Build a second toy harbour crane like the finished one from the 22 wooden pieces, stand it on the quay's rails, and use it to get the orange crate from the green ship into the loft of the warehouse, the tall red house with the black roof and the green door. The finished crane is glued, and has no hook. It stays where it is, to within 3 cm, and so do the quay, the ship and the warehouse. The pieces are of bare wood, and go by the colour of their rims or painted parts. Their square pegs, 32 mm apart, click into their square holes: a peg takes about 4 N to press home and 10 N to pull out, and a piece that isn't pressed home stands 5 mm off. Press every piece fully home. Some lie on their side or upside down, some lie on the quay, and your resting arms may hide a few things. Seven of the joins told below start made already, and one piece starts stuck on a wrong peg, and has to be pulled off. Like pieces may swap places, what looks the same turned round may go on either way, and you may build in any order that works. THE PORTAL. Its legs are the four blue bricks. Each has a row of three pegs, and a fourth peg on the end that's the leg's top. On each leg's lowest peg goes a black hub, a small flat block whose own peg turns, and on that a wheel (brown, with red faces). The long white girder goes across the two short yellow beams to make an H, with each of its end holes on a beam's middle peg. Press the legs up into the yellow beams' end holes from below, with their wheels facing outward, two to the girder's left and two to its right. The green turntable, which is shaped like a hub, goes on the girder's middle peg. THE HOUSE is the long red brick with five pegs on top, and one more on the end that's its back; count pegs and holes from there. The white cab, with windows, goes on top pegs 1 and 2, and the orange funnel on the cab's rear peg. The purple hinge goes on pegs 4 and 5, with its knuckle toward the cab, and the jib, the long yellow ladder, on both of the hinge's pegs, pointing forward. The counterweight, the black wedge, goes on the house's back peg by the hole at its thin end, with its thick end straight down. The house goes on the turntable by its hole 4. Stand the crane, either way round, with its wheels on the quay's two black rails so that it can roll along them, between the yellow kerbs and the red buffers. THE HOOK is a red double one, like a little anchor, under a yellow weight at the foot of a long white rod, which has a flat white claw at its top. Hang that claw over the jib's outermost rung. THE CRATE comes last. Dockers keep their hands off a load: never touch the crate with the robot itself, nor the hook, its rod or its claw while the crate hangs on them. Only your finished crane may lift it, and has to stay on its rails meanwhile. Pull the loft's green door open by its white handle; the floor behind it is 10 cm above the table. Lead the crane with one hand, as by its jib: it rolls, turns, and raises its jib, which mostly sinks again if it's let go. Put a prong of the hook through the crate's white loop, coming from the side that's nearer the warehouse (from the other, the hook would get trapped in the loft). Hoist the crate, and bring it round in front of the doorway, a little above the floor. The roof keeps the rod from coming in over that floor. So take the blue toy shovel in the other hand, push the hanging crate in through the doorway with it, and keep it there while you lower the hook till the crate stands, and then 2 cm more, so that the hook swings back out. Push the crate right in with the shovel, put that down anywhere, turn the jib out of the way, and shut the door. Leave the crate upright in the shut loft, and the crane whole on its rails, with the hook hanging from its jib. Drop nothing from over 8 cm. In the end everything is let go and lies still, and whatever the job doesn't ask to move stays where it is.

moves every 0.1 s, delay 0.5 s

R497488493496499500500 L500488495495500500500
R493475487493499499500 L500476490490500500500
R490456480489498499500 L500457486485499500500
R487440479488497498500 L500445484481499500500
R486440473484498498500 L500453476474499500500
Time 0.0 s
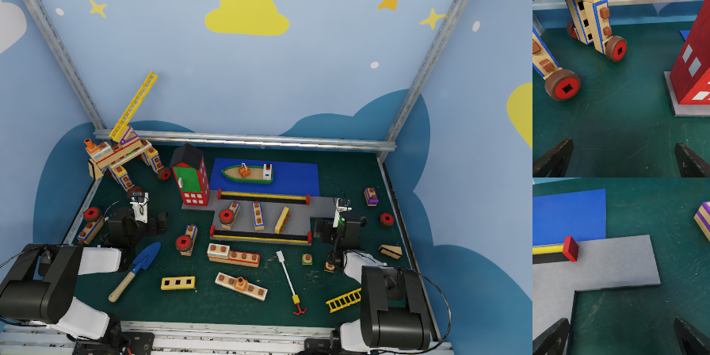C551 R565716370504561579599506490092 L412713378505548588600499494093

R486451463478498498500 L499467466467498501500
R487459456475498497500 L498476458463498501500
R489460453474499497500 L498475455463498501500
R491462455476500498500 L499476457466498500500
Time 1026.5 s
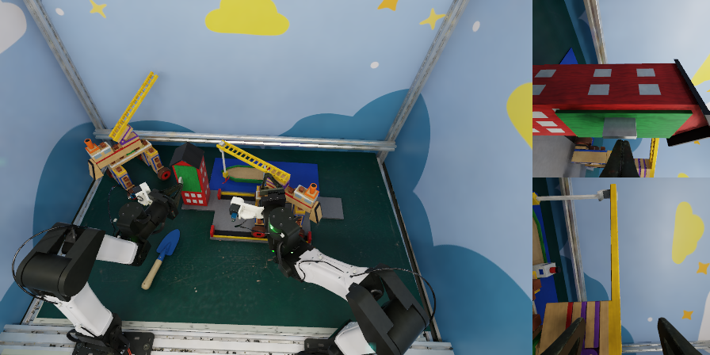C551 R508664375483498599501400499064 L439687387545499589498400500000

L497493488502500499521
L497492488503500499514
L497492487
L497492485
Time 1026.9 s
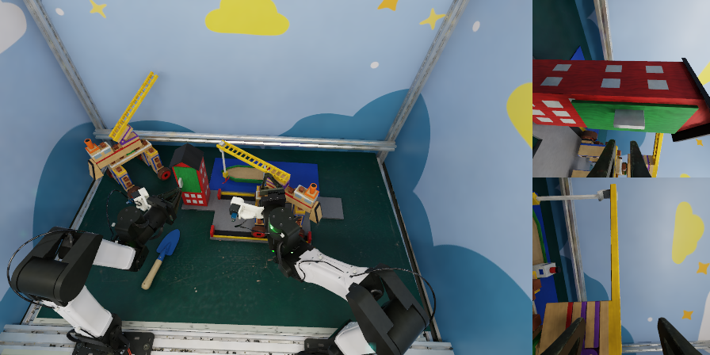C551 R508664375483498599501400499064 L438690383544503590498400504026

L497490486503500499500
L497489489503500499500
L498491492503500499500
L498495493
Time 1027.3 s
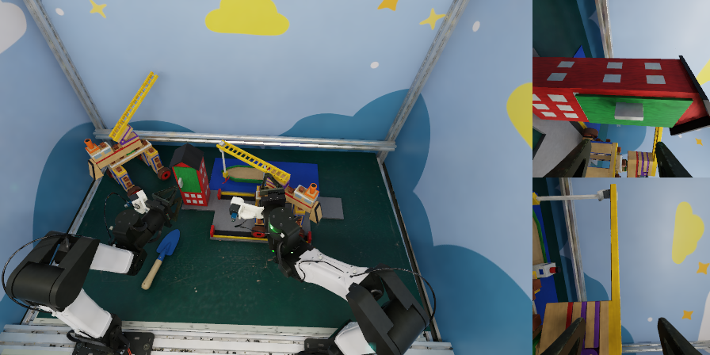C551 R508664375483498599501400499064 L438690381544503590498400504059

L498497494
L498497494
L498497494
L498497494
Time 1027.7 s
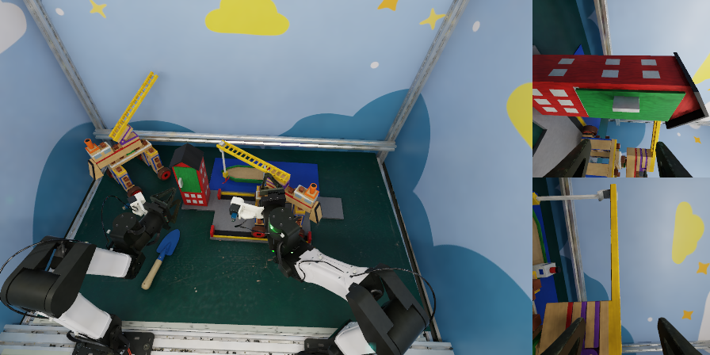C551 R508664375483498599501400499064 L437688378544502590498400503059

L498497494
L498495495
L499492497
L499492498
L499495499
L499496499
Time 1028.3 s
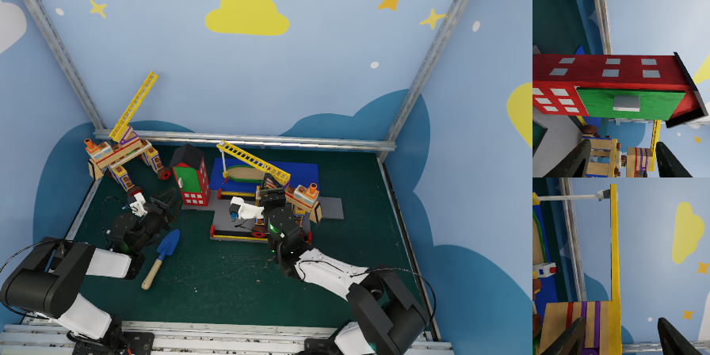C551 R508664375483498599501400499064 L437689378544502590498400504059

L499496499
L499496499
L499496499
L499496499
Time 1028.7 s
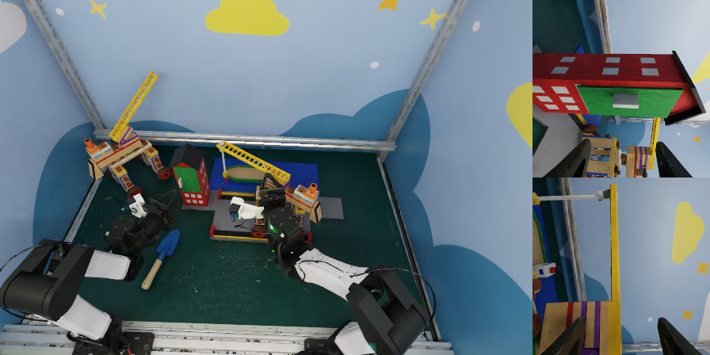C551 R508664375483498599501400499064 L437689377544502590498400503059

L499497499
L499497499
L499497500
L499497500
L499498500
L500498500
L500498500
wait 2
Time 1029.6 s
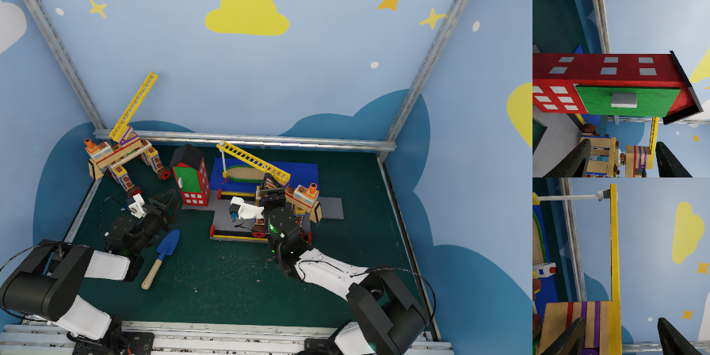C551 R508664375483498599501400499064 L437688377544501590498400502059

hold
hold
hold
hold
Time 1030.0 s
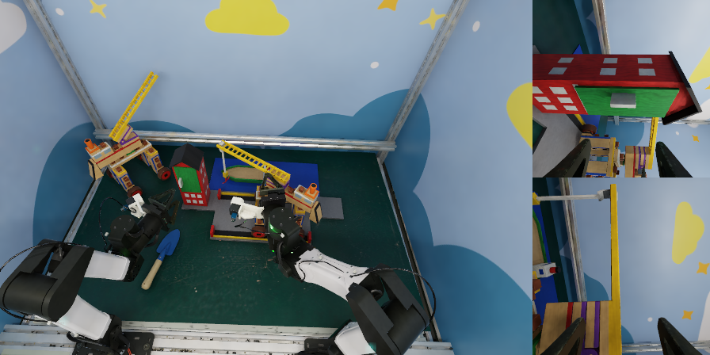C551 R508664375483498599501400499064 L437688377544501590498400502059

hold
hold
hold
hold
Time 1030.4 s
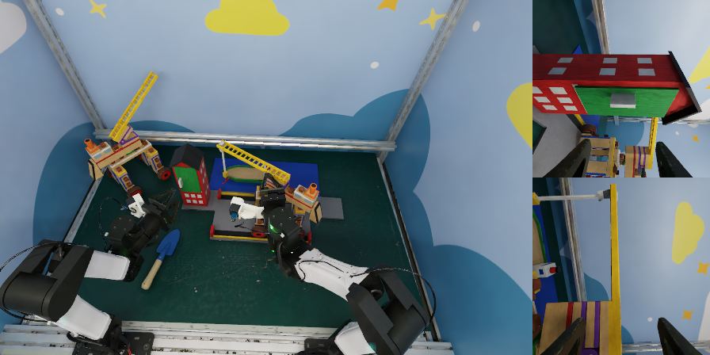C551 R508664375483498599501400499064 L437688377544501590498400502059

hold
hold
hold
hold
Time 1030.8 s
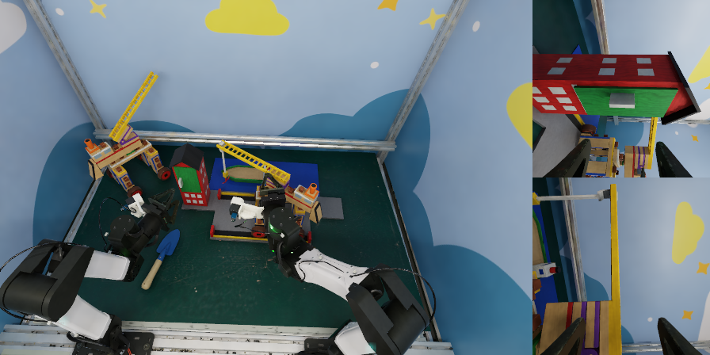C551 R508664375483498599501400499064 L437688377544500590498400502059

done
